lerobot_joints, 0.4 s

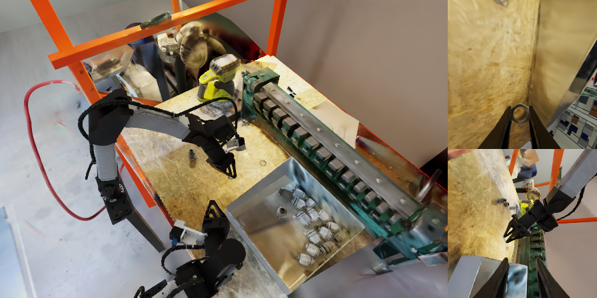R joints 5 58 22 12 -59 -101, 248 -66 193, 40 89 -20, 23 12 97, 39. L joints -14 107 68 -25 29 -35, 390 47 76, 26 -57 -78, 15 -78 61, 25. Camera 137 -301 875, 30 47 -83, 85 -52 1
{"right_j1.pos": 4.5, "right_j2.pos": 57.7, "right_j3.pos": 22.3, "right_j4.pos": 11.7, "right_j5.pos": -59.4, "right_j6.pos": -100.9, "right_grip.pos": 41, "left_j1.pos": -14.0, "left_j2.pos": 106.8, "left_j3.pos": 68.1, "left_j4.pos": -24.8, "left_j5.pos": 29.1, "left_j6.pos": -35.0, "left_grip.pos": 27}

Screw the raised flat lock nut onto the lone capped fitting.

{"right_j1.pos": 9.4, "right_j2.pos": 73.2, "right_j3.pos": 21.2, "right_j4.pos": 43.8, "right_j5.pos": -60.1, "right_j6.pos": -108.7, "right_grip.pos": 40, "left_j1.pos": -11.1, "left_j2.pos": 95.2, "left_j3.pos": 61.4, "left_j4.pos": -20.1, "left_j5.pos": 45.3, "left_j6.pos": -52.3, "left_grip.pos": 0}
